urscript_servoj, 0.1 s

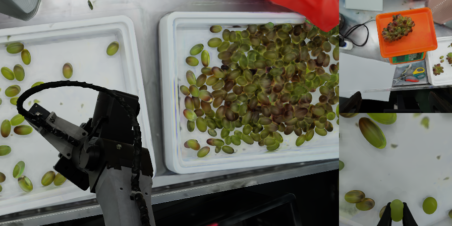R joints -16 107 55 -37 0 -66, 282 -293 47, 0 0 -100, 76 -65 0, 16. L joints 13 78 99 -84 7 11, 275 254 385, 47 -1 -88, 0 -100 2, 93. Camera 377 -51 1054, -4 -38 -92, -4 -92 39
servoj([-0.2781, 1.8734, 0.9527, -0.6533, -0.0006, -1.1534]) # right
rq_move(210) # right
servoj([0.2309, 1.3528, 1.7273, -1.4729, 0.1178, 0.1914]) # left
rq_move(0) # left

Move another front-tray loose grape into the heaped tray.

servoj([-0.3504, 1.8415, 1.0185, -0.7455, 0.0001, -1.2245]) # right
rq_move(211) # right
